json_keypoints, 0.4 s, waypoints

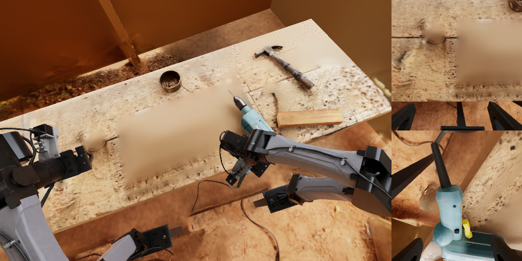R 161 -177 93, 10 -11 -99, 86 50 3, 82. L 272 348 319, 47 -1 -88, 3 -100 2, 92. Camera 14 -2 855, 40 -2 -92, -29 -95 -10
{"right": {"points": [148.6, -163.6, 211.8, 116.8, -203.0, 91.6, 205.3, -151.7, 94.9]}, "left": {"points": [216.0, 349.1, 425.2, 273.7, 292.4, 320.3, 270.3, 404.3, 317.7]}}

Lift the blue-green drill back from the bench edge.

{"right": {"points": [145.7, -165.8, 209.6, 112.2, -209.3, 91.4, 199.6, -157.1, 91.2]}}
